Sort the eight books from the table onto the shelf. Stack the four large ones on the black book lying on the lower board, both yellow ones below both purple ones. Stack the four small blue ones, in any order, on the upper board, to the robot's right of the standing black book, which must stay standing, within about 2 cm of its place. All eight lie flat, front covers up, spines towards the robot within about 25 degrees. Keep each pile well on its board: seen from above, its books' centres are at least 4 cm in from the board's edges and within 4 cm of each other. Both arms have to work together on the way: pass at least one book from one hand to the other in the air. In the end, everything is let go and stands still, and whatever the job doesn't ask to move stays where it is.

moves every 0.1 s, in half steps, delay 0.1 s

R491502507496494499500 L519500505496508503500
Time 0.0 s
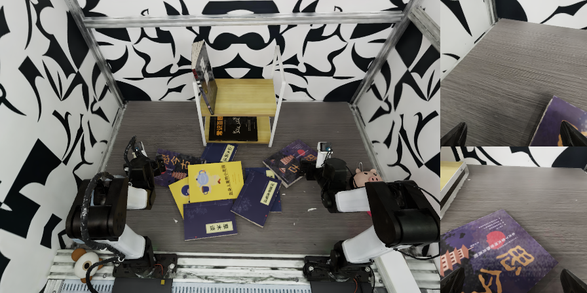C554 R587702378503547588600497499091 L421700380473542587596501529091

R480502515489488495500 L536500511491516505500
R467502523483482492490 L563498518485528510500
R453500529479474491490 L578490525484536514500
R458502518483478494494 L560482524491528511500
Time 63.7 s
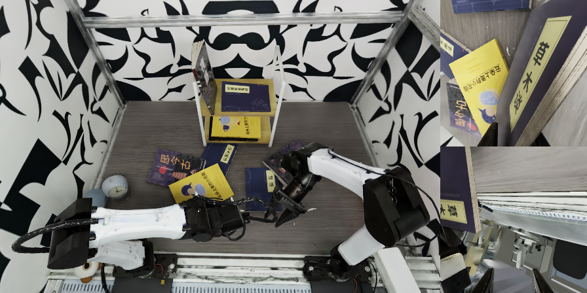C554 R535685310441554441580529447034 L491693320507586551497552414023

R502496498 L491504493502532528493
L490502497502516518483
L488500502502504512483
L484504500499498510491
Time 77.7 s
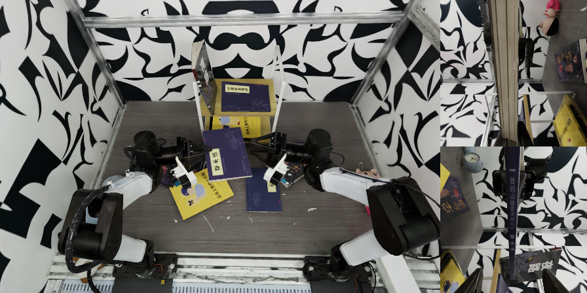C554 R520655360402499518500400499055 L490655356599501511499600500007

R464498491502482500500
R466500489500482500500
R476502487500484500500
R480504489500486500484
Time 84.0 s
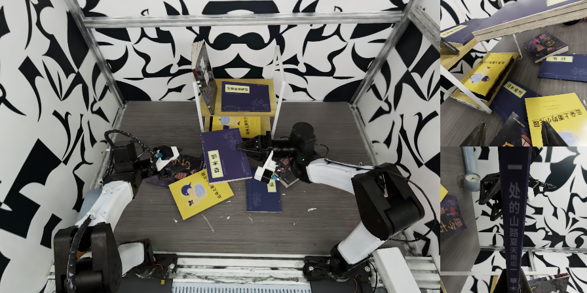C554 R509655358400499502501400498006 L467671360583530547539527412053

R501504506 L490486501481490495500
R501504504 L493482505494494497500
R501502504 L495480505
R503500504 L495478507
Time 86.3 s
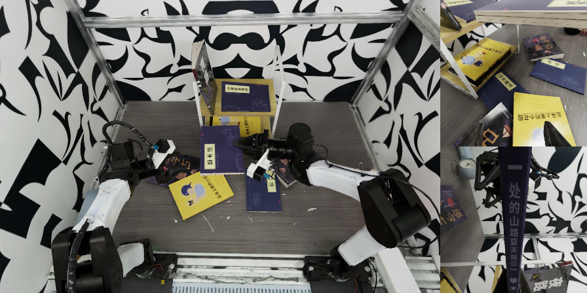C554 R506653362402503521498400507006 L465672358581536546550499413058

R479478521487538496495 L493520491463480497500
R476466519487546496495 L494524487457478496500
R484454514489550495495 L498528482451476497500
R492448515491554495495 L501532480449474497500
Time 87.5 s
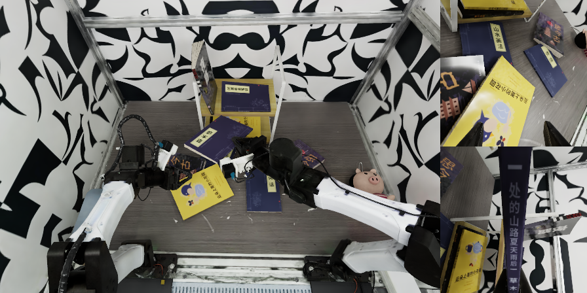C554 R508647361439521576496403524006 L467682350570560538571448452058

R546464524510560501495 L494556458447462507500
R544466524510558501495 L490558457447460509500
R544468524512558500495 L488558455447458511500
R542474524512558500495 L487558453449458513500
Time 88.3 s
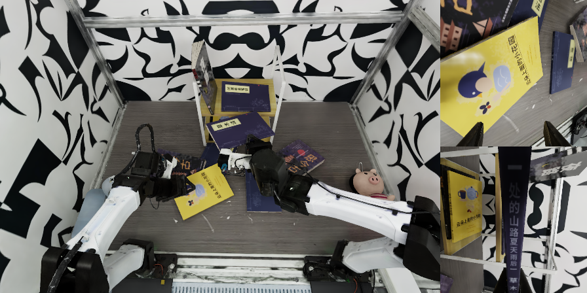C554 R520649365488520597497402520006 L468693340555579528581441505058

R524472501517542504495 L474546461468462517500
R514472500515530506495 L473540465472468518500
R504474499513522506495 L474538469476472517500
R494480499511516507495 L476534469480474517500
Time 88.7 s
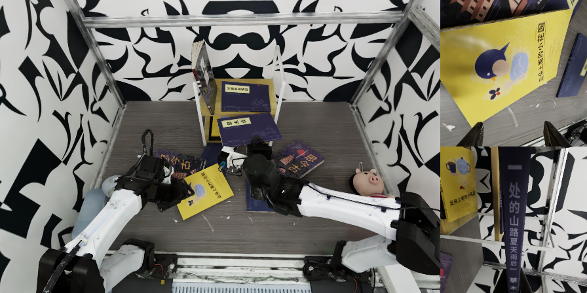C554 R525648364505515599497401515006 L466696336548585524581447526058

R488484498509512507495 L478532471482476515500
R488482500507510507495 L478530475486482514500
R486480502507506509495 L480528474486484514500
R486478504507504509495 L484530472486486514500
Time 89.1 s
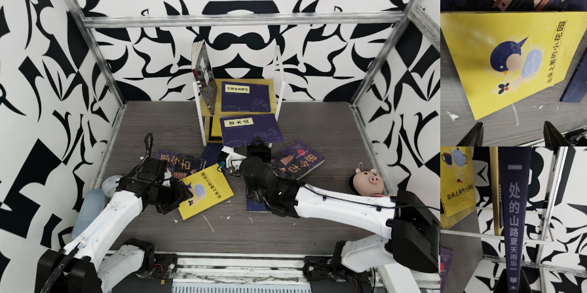C554 R525649363509514599497401514006 L465698334543587523579451536058

R484482504505504507495 L484530470488488514500
R484482502505502507495 L483526476490490514500
R486484502505502507495 L481522480494492513500
R494490501505500505495 L484520486495496511500
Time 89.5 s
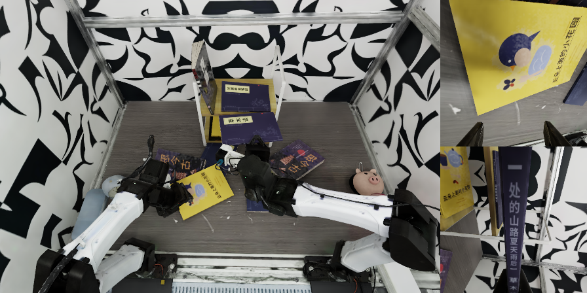C554 R523647364510512599499401513006 L465699332541589521579454541058

R496496501 L486520486495498511500
L486520486497498510500
L486520486497498510500
L486516488497498508500
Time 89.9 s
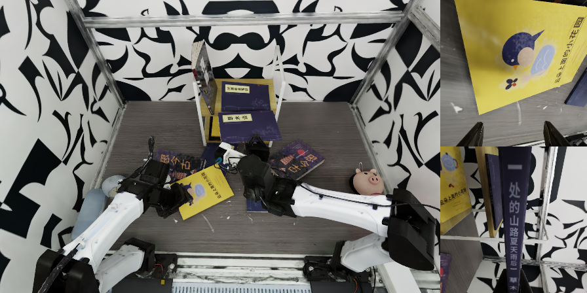C554 R523646364510511599502401511006 L465700331539590521579455541058

L491508495499498506500
L496504499
hold
hold
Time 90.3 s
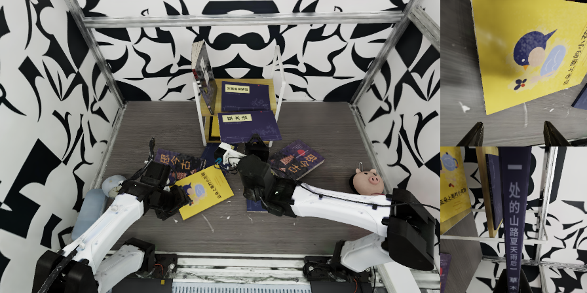C554 R523646364510511599501401511006 L463701330537591520580458542058

hold
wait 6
R497500521500498498495
R493498539500494500495
R493498568
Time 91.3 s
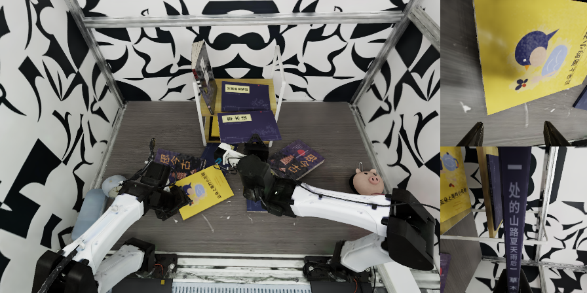C554 R522647365509511599499401511006 L463701330536591520580458542058

R496492587
R494480575503496506495
R492478576505494507495
R495480579505494507495
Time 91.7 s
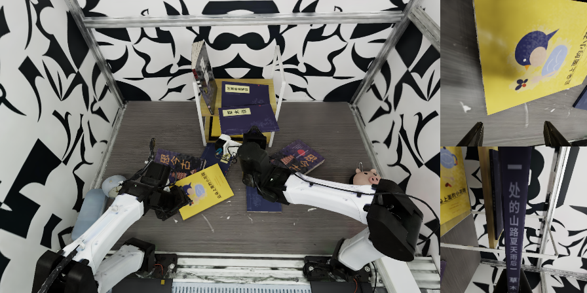C554 R523650377510513599497401513006 L463701330536591520580458542058

R493482570505494505495
R499484577505496505495
R497482581505496505495
R496478571505496507495
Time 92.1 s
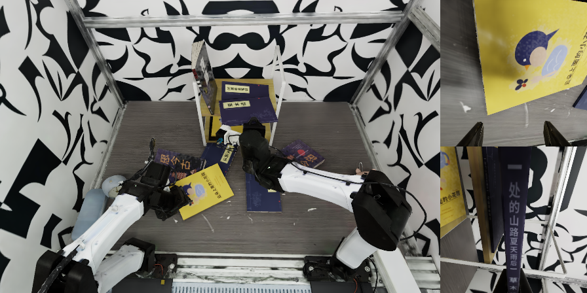C554 R523651389510514599497401514006 L463701330536591520580458542058

R499480577507496505495
R501482581507498505495
R498480573507498505495
R501486577507498507495
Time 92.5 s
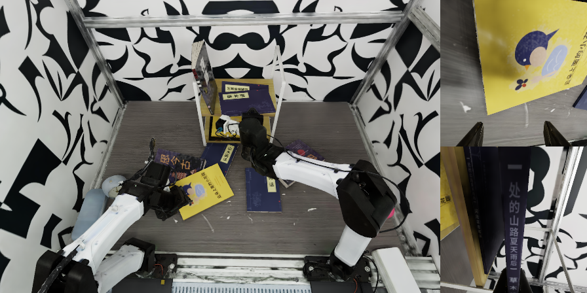C554 R523652400510513599497401514006 L463701330536591520580458542058

R502488574507498507495
R501486564507498507495
R503498548507498507495
R502506530507498505495
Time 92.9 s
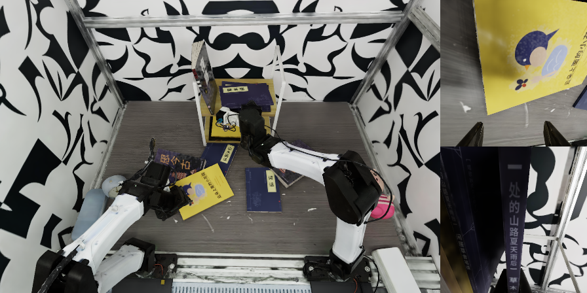C554 R524655408511514598498401514006 L463701330536591520580458542058

R501506524507500505495
R502508518505500503495
R506508511500500502495
R507500509490500501519
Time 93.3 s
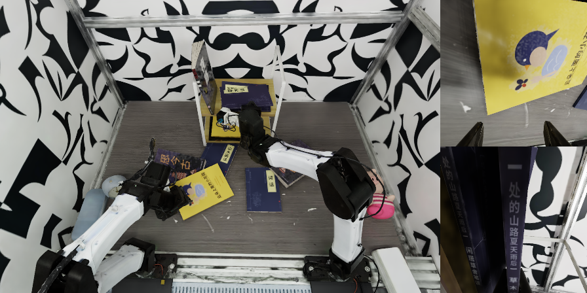C554 R524658410511514598498401514006 L463701330536591520580458542058

R507500507482500500519
R506484511476500503520
R504468514477500507507
R508474511483500506500
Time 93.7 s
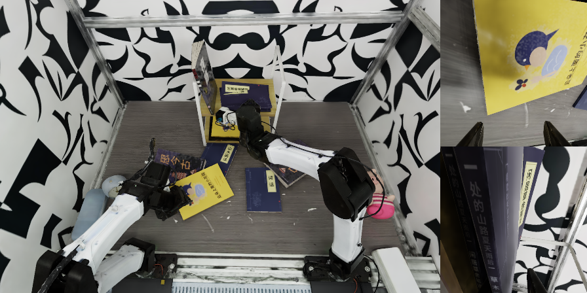C554 R522656411511521597498402521029 L463701330536591521580458542058

R511490507486500504500
R514508500488500502500
R512504502492500501500
R513494504
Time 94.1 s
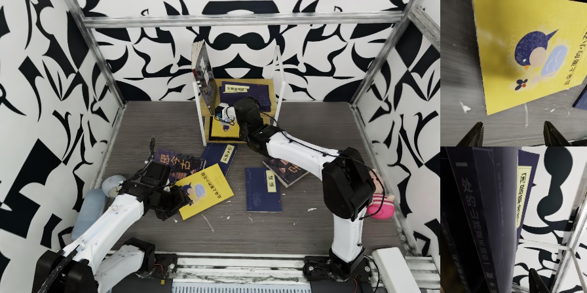C554 R522656411510526596499404526029 L463701330536591521580458542058

R513490504
R511486505
R506484503
R502484500
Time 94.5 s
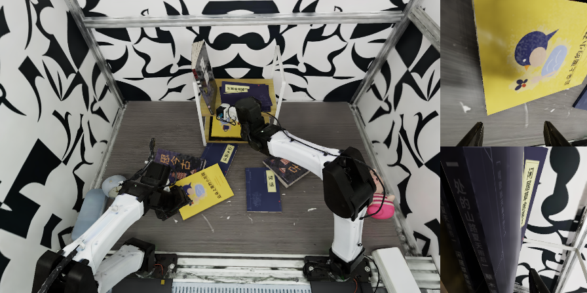C554 R524657412510528595499404528029 L463701330537591521580458542058

R500486498
R500488498
R500488498
R500488498
R500490498
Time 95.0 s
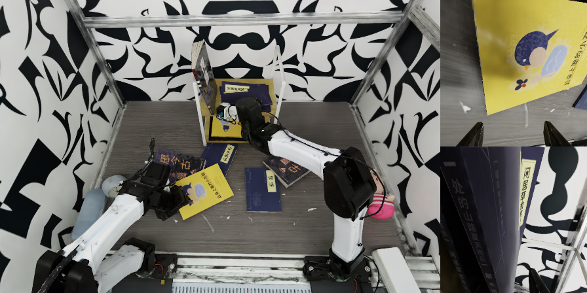C554 R524656412510528596500404528029 L463701330537591521580458542058

R500492500
hold
hold
hold
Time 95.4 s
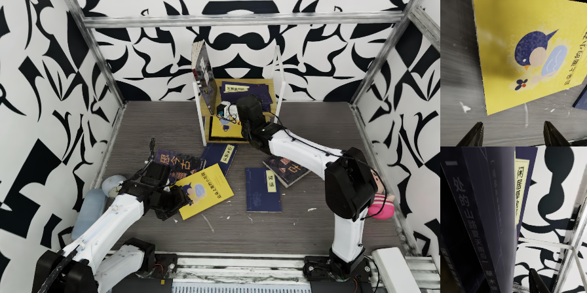C554 R524655412510527596500404527029 L463701330537591521580458542058

hold
R500506502486500500500
R500508502472500500500
R499512496464500501500
R500536488457500498500
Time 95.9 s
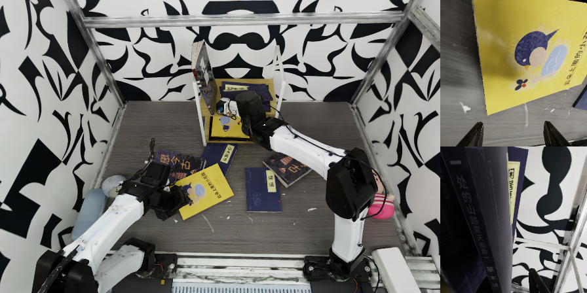C554 R523647413509531595504405530029 L463701330537591521580458542058

R502574467458498492500
R500592454462498489500
R499592434474500487500
R498568415486500490500
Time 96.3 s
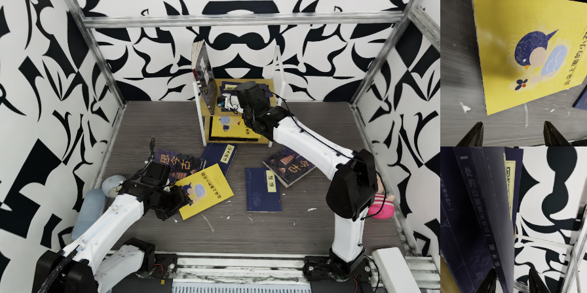C554 R525652409509543590504410543029 L463701330536591521580458542058

R494530400495500493500
R497494404
R502486427
R499522452492504501507
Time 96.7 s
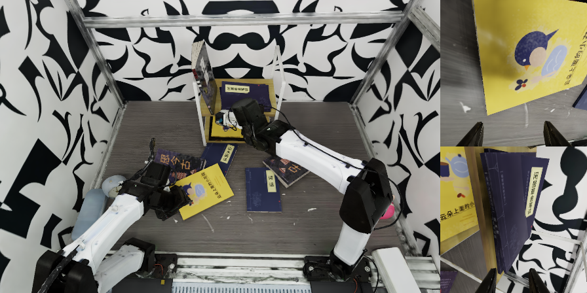C554 R522649394506542591503409542029 L463701330536591521580458542058

R492566469480500505507
R478606471467496509509
R463628465460492516506
R465614468465492511500
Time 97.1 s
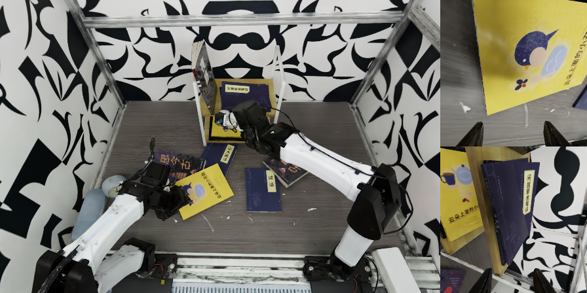C554 R521651391501547588512412546040 L463701330536591521580458542058

R461626463459494512506
R456636458454494515506
R453648450448494517509
R454648442444494520506
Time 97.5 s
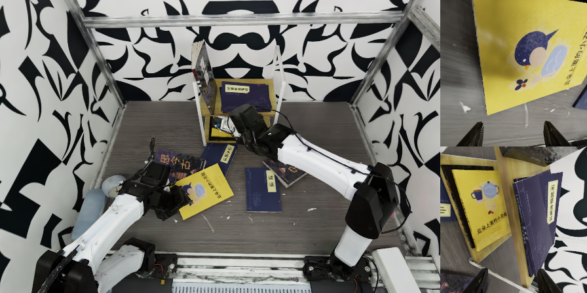C554 R515660387492558581521422559048 L463701330536591521580458542058

R457642435442498520508
R462642429442500518506
R465642424440502516508
R469640420437504515506
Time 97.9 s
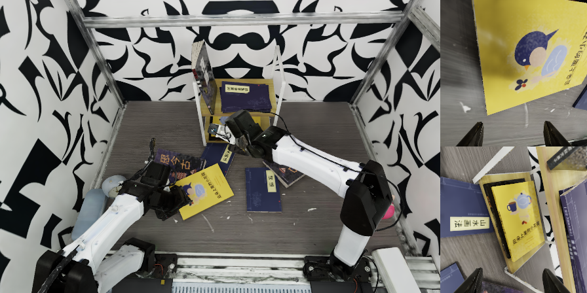C554 R509670380482571568532439573058 L463701330536591521580458542058

R474636417437506513508
R480634412435508511506
R483628407435510509508
R487624405434510507505
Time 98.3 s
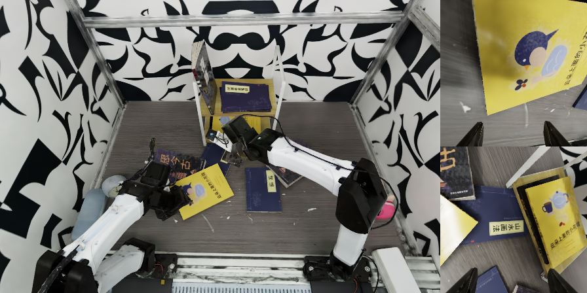C554 R505680373474582551541461582068 L463701330536591521580458542058

R491620402434512505508
R492616400434512503505
R496612398433514499507
R498606399435514497505
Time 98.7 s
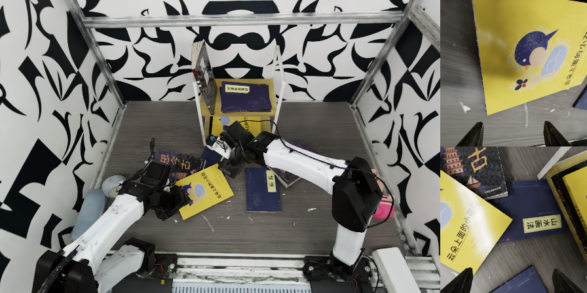C554 R502687364468589533550486586077 L463701330536591521580458542058

R504594415445510494500
R509586420449510493505
R512580426452510490505
R512578428456508490500
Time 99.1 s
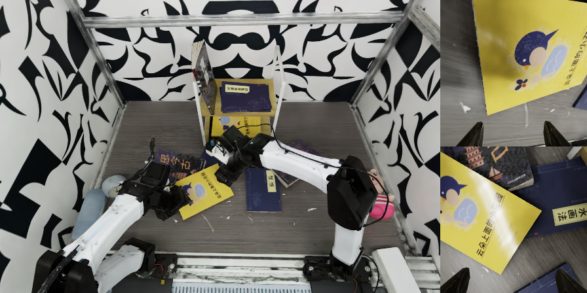C554 R500691357466592519555503583083 L463701330536591521580458542058

R514578429458506488500
R516572439466502487500
R516570443468502486500
R516570443468502484500
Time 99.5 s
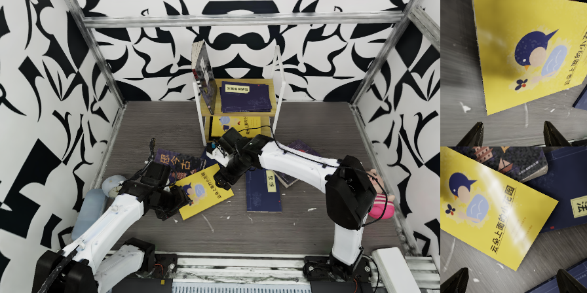C554 R499693353464593512558512580083 L463701330536591521580458542058

R518572441466502485500
R518572439466502485500
R518568443468502484500
R519564447472500486500
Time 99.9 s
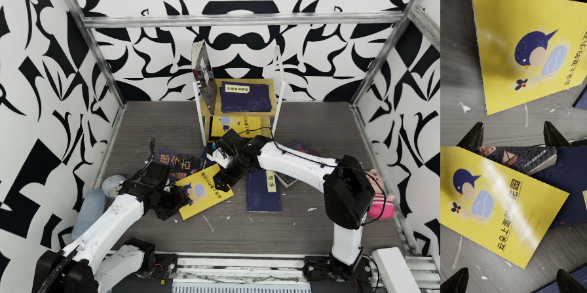C554 R499694351464593507561518577083 L463701330536591521580458542058

R520564453475498483500
R520562457477496483500
R519560459480496485500
R519560459480496485500
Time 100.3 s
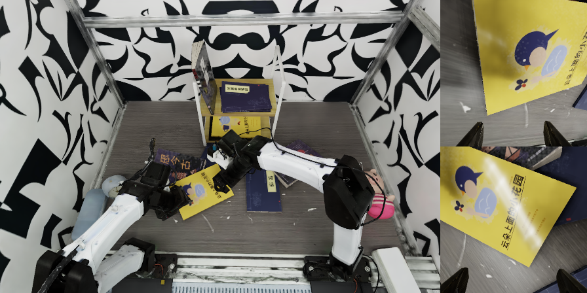C554 R499695349464593505561520576083 L463701330536591521580458542058

R519560461482496484500
R517552465484496486500
R513532478488496489500
R507510491495498497500
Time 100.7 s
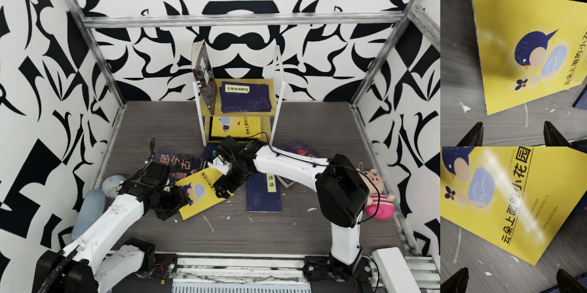C554 R501703345470595497562522576083 L463701330536591521580458542058

hold
R498496502
R499496504
R499496504
R500496502
R500496502
R500496502
R500496502
R500496502
R500496502
R498494502
R498494502
R498494502
R498494502
R498494502
R498494502
R500518502 L500524498
R502544500 L501548496
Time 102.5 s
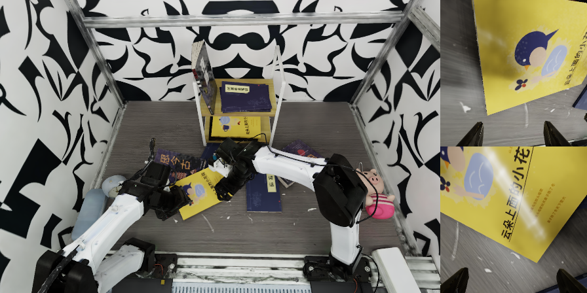C554 R502704344470595496561522576083 L463703330536591521580458542058

R504554497 L502556498
R500552500 L503548504
R493540507 L504528516
R493538509 L504520516
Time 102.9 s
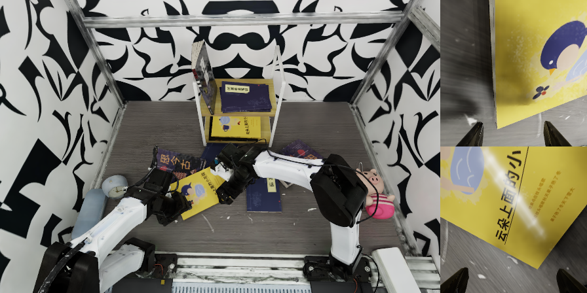C554 R502708344469595497561522576083 L463711328536591519581460543058

R500542502497502496500 L501518508502500500500
R506546497495502493500 L498518500
R512554488490502489500 L497518494496500503500
R518558481488502486500 L497516490494500503500
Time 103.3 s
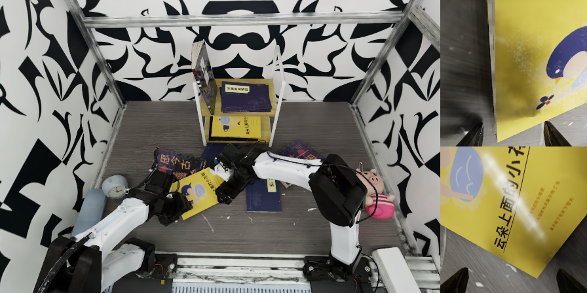C554 R502710344468595498561522576083 L463713328536591519581459543058

R515558478486502486500 L501514492492500503500
R511552474486502486500 L503514494492500503500
R500544474488500489500 L510512499494500503500
R492534471489500491500 L515508504
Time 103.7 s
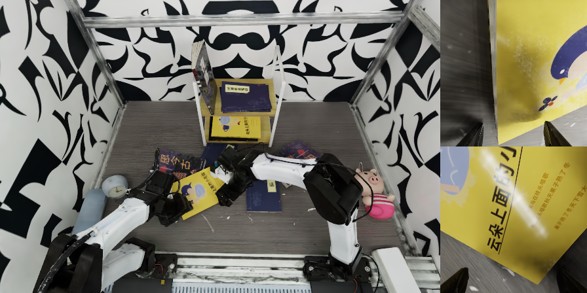C554 R502714343471596495561522576083 L464713329536591519581459542058

R484528474491500495500 L515506506498500500500
R481524476492500497500 L515504508498498498500
R479522479490500499500 L513502506499498496500
R475520477490498503500 L513502506499500496500
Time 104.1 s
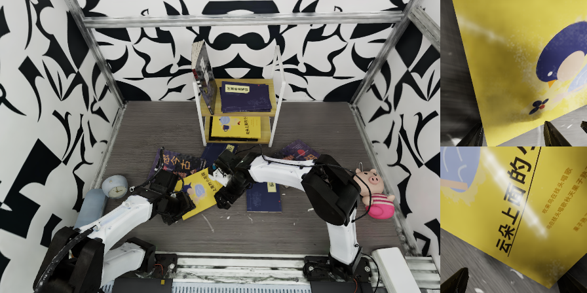C554 R501714341471596495561523576084 L466713330536592519581460542058

R472518476488496504500 L513500508501500494500
R464512475489494510500 L518496516505502491500
R456506476490492514500 L523488521508504487500
R456506476490492514500 L523490521508504487500
R456506476490492514500 L523490521508504487500
R456506476490492514500 L523490519508504487500
R456506476490492514500 L525490519508504487500
R456506476490492514500 L525490519508504487500
R456506476489492512500 L525490519508504487500
R458506476489492512500 L523490521508504487500
R458506476490492514500 L523490521508504487500
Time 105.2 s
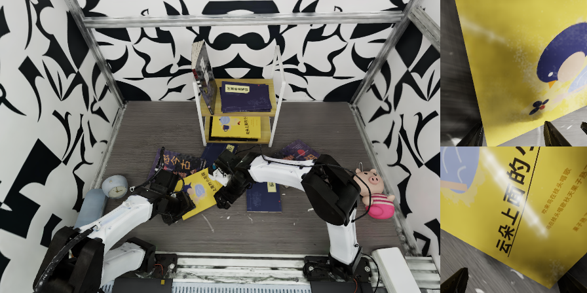C554 R501714341472596494562523575084 L466713330536592519581460543058

R458506476492492513500 L523490521508504487500
R458506476492492513500 L525490519508504487500
R455492480498490514500 L529476520501504482500
R452476487502490518500 L535464521496506474500
R448462491509488519500 L541450523492506469500
R445450498515488520500 L548438524489508463500
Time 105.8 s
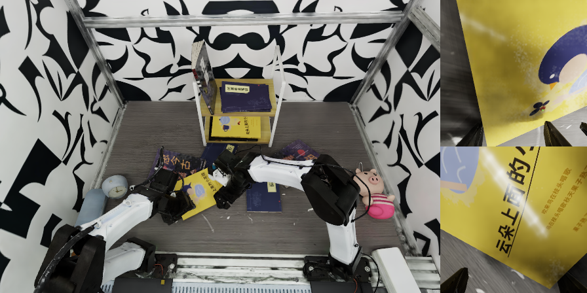C554 R501714340472596494561523576084 L465713329537592514580461546058

R454436502521484519500 L554424529486504458500
R460426505525482519500 L557418534482500454500
R468420504527478517500 L563414536477494451500
R476426501526478513500 L565414533477490449500
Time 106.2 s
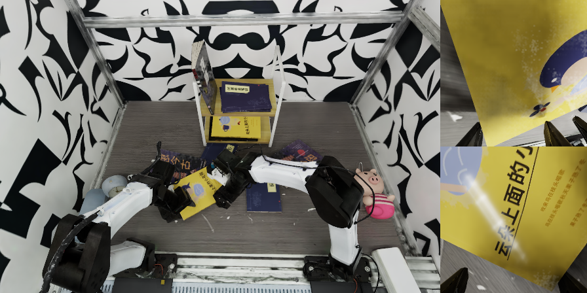C554 R501709343471596502559516579084 L467708329544590500575464556059

R481434497525476509500 L571412533476486447500
R485442494525476505500 L571412533476482445500
R489448493523478503500 L573414532474480445500
R491452491520480501500 L573414534474478443500
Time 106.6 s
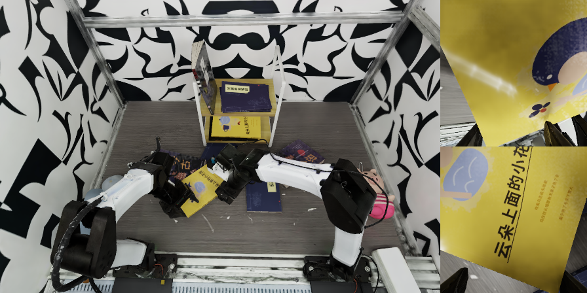C554 R502701347472595515555503584084 L472701328555583489565466568059

R494456489518484500500 L571416535476478441500
R494460487518486500500 L569416535476476441500
R496462482516488502500 L565418533478478441500
R495466480515490504500 L561418532478480441500
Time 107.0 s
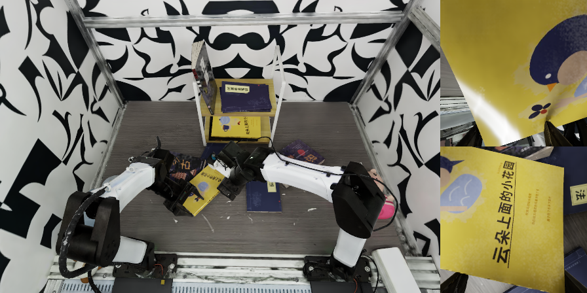C554 R504695349474593525553492585084 L478696327568571481552471580059

R492466483513492508500 L559418530477482437500
R486466486514494514500 L554416529475482435500
R477462495519498524500 L548422528473484437500
R472456502525502533500 L542424526471486439500
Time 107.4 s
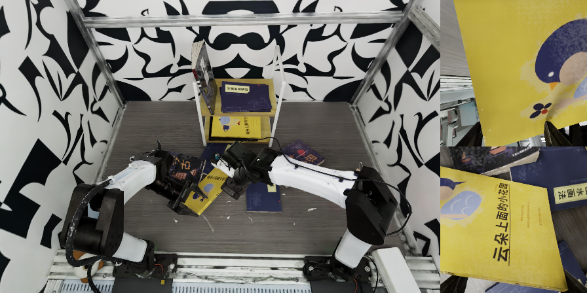C554 R508691350473590533553485584085 L482693326580556476542477588059

R474464504529498536493 L532436526481488452500
R476470503534494538493 L524446525491490463500
R476478503528484524500 L519452524498492472500
R477482505519476509504 L515458522499492476500
